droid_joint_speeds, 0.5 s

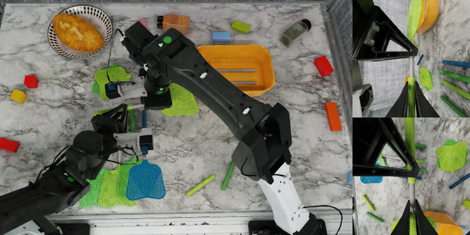R joints 43 131 129 -80 -13 -55, 320 49 137, -6 24 -97, 99 16 -2, 8. L joints -40 75 16 42 -17 75, 303 114 136, 89 -37 -28, -32 -5 -95, 12. Camera 6 -4 850, 36 -2 -93, -2 -100 2

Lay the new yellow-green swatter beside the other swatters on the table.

[0.02, 0.02, 0.04, 0.00, 0.00, 0.02, 1.00, -0.01, 0.00, 0.00, 0.00, -0.02, -0.01, 0.63]
